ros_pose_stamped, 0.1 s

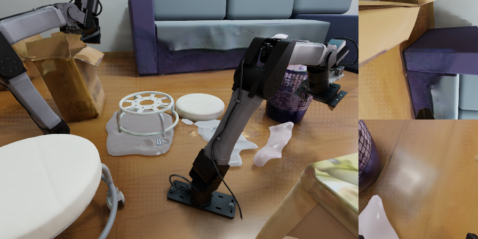R 419 -627 191, 48 -39 -78, -64 -77 -1, 92. L 373 333 399, 77 55 -33, 33 10 94, 0. Camera -361 -340 488, 81 29 -50, 34 -94 0
right_pose: {position: {x: 0.4187, y: -0.6269, z: 0.1914}, orientation: {x: 0.888, y: -0.321, z: 0.311, w: 0.108}}
right_gripper: {position: 0.0917}
left_pose: {position: {x: 0.3733, y: 0.3327, z: 0.3990}, orientation: {x: 0.413, y: 0.703, z: 0.529, w: 0.235}}
left_gripper: {position: 0.0000}

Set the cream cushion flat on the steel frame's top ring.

right_pose: {position: {x: 0.4187, y: -0.6269, z: 0.1914}, orientation: {x: 0.888, y: -0.320, z: 0.311, w: 0.108}}
left_pose: {position: {x: 0.3783, y: 0.3167, z: 0.3827}, orientation: {x: 0.390, y: 0.697, z: 0.557, w: 0.226}}
